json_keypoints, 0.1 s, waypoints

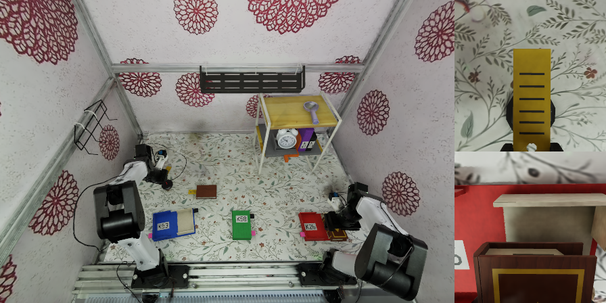R 161 -384 46, 2 0 -100, 0 -100 0, 66. L 387 359 79, 37 -10 -92, -25 -97 0, 23. Camera -122 64 880, 64 -1 -77, -2 -100 0
{"right": {"points": [159.1, -383.7, 165.6, 161.4, -340.9, 45.6, 161.3, -426.6, 45.6]}, "left": {"points": [341.8, 370.4, 189.3, 381.3, 337.8, 78.7, 391.8, 379.3, 78.5]}}

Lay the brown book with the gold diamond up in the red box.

{"right": {"points": [175.1, -391.8, 163.9, 176.4, -353.9, 44.0, 176.0, -428.7, 43.8]}, "left": {"points": [344.2, 370.8, 178.0, 381.2, 343.0, 66.2, 389.0, 373.7, 65.6]}}
